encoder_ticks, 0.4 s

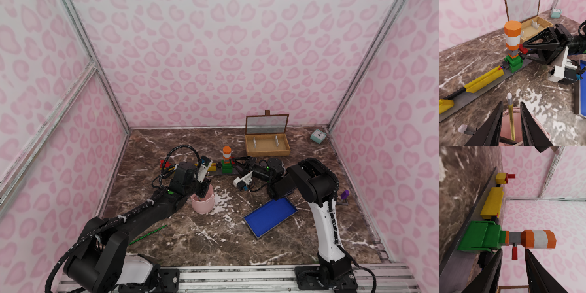R joints 22 133 56 74 -40 -91, 440 -14 89, 48 88 -1, 2 1 100, 38. L joints -27 79 40 1 6 4, 333 113 131, 65 -45 -61, -57 -82 0, 29. Camera -117 58 883, 63 0 -77, -1 -100 -1
2299,3557,2690,2896,1593,1010,38,1741,2943,2499,2056,2115,2098,29

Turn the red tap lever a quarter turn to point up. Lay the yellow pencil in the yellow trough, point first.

2297,3560,2694,2901,1588,1015,0,1741,2943,2500,2057,2115,2098,0
